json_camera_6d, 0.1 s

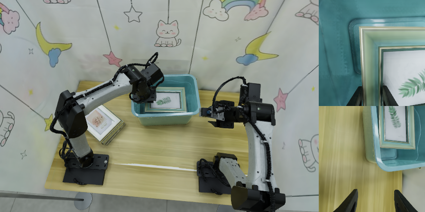R 212 36 786, -48 5 87, 6 -99 9, 52. L -55 -27 908, 12 29 95, 99 -5 -11, 27. Camera 955, 1 -46 -89
{"right": {"position": [0.212, 0.036, 0.786], "rotation": [-0.873, -0.098, -0.477, 0.061, -0.994, 0.092], "gripper": 0.052}, "left": {"position": [-0.055, -0.027, 0.908], "rotation": [-0.020, -0.956, 0.291, 0.993, -0.054, -0.108], "gripper": 0.027}}

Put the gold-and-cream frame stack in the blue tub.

{"right": {"position": [0.212, 0.031, 0.787], "rotation": [-0.875, -0.087, -0.477, 0.060, -0.996, 0.070], "gripper": 0.052}, "left": {"position": [-0.046, -0.018, 0.954], "rotation": [-0.054, -0.967, 0.249, 0.992, -0.079, -0.093], "gripper": 0.000}}
